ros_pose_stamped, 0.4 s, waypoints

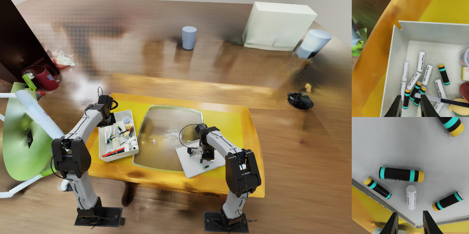R 310 -248 52, -3 -23 -97, 100 -8 -1, 32. L 464 382 133, 31 37 -88, 48 -86 -19, 25. Camera -54 -48 887, 62 0 -79, 3 -100 2
right_pose: {position: {x: 0.3098, y: -0.2479, z: 0.0516}, orientation: {x: 0.730, y: 0.673, z: -0.091, w: 0.074}}
right_gripper: {position: 0.0318}
left_pose: {position: {x: 0.4642, y: 0.3823, z: 0.1328}, orientation: {x: -0.942, y: -0.225, z: -0.199, w: 0.147}}
left_gripper: {position: 0.0246}

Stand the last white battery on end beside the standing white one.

right_pose: {position: {x: 0.3086, y: -0.2484, z: 0.0512}, orientation: {x: 0.730, y: 0.673, z: -0.092, w: 0.074}}
right_gripper: {position: 0.0308}
left_pose: {position: {x: 0.4626, y: 0.3778, z: 0.1449}, orientation: {x: -0.939, y: -0.230, z: -0.210, w: 0.149}}
left_gripper: {position: 0.0239}
